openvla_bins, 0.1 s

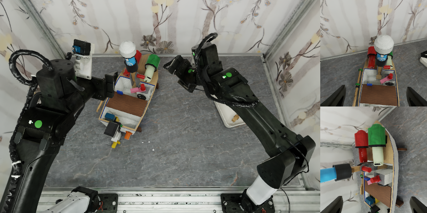R 50 -120 720, -56 -20 80, 64 50 58, 89. L -178 -104 577, 25 -57 78, 96 26 -11, 89. Camera 858, 0 -45 -89

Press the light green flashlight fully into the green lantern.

128 128 128 128 128 128 226 128 128 128 128 128 128 225
